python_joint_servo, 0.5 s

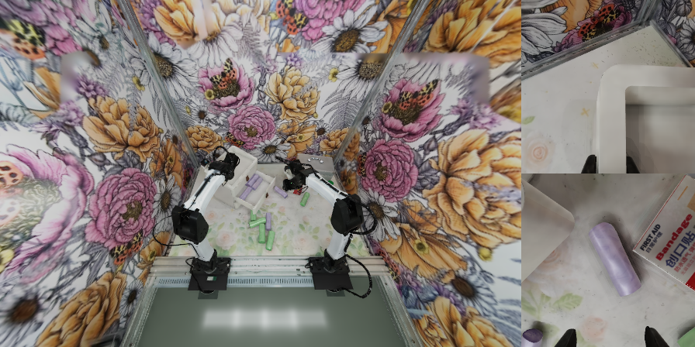R joints 22 106 89 -50 -5 8, 403 -122 146, 33 23 -91, 28 -95 -13, 49. L joints -17 98 97 -69 -44 -71, 388 308 261, 44 59 -68, 85 -51 11, 17. Camera -128 55 901, 65 -1 -76, -1 -100 1
right.servo_j([0.390, 1.856, 1.559, -0.866, -0.090, 0.144])
right.gripper.move(0.049)
left.servo_j([-0.298, 1.709, 1.690, -1.208, -0.771, -1.235])
left.gripper.move(0.017)

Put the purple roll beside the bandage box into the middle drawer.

right.servo_j([0.308, 1.871, 1.284, -0.527, -0.238, -0.421])
right.gripper.move(0.050)
left.gripper.move(0.003)
